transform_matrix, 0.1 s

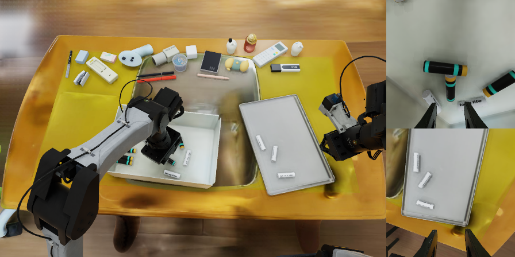R 288 -346 165, 28 10 -95, 33 -94 -1, 35. L 326 80 46, -7 -12 -99, 79 -61 2, 35. Camera 36 21 818, 44 -3 -90, -6 -100 0
right matrix: 0.901 0.331 0.279 0.288 0.315 -0.943 0.104 -0.346 0.297 -0.006 -0.955 0.165; gripper: 0.035
left matrix: 0.607 0.792 -0.071 0.326 0.782 -0.611 -0.124 0.080 -0.141 0.020 -0.990 0.046; gripper: 0.035

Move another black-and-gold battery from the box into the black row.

right matrix: 0.902 0.330 0.278 0.288 0.314 -0.944 0.103 -0.345 0.296 -0.006 -0.955 0.165; gripper: 0.036
left matrix: 0.605 0.793 -0.072 0.326 0.783 -0.610 -0.122 0.080 -0.140 0.017 -0.990 0.041; gripper: 0.036
